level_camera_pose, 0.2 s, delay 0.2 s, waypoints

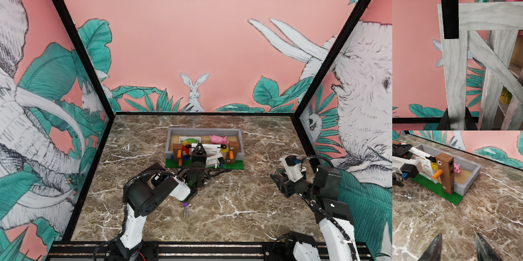R 320 692 349, -45 51 74, 86 0 52, 42. L 21 737 514, 7 1 100, -3 100 0, 15. Camera 884, 0 77 64, 100 -1 0
R580673337455551574586500552042 L505684378507501600497600500015

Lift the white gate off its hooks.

R580673337455551573586501552042 L505679378506500600498600500000
